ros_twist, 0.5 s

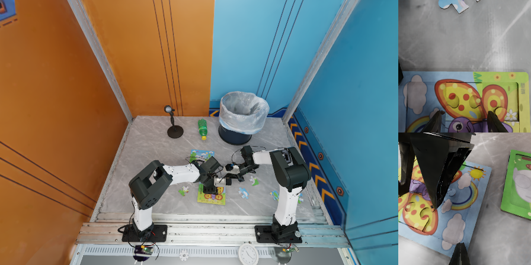R 271 -92 19, -20 80 -57, 97 24 0, 0. L 205 -37 23, -6 -48 -88, -99 10 2, 46. Camera -122 48 897, 64 1 -77, 1 -100 -1

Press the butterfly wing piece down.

right_twist: {linear: {x: 0.001, y: 0.000, z: 0.000}, angular: {x: 0.00, y: 0.00, z: 0.00}}
right_gripper: {position: 0.000}
left_twist: {linear: {x: -0.002, y: -0.010, z: 0.022}, angular: {x: 0.51, y: -0.06, z: 0.00}}
left_gripper: {position: 0.045}
